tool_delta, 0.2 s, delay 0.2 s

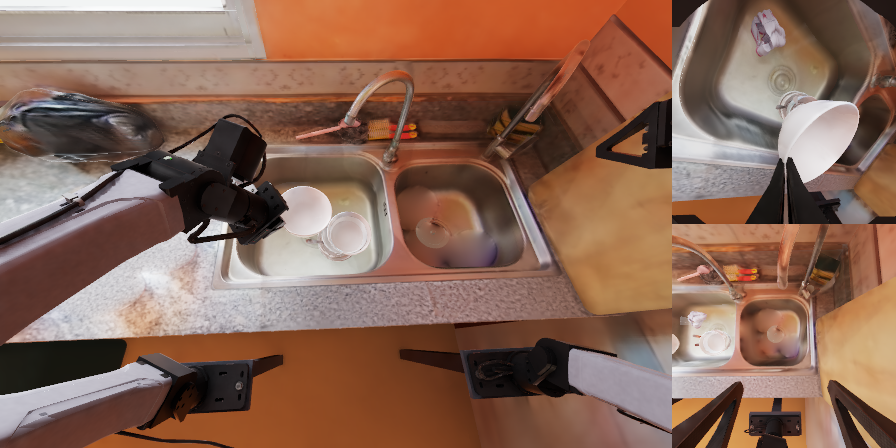R 400 233 226, -2 87 50, 100 0 3, 92. L -106 451 223, 28 92 26, 76 -38 52, 4. Camera 748, 2 90 44, 100 -2 0

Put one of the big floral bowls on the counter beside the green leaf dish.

L514458458494497499496
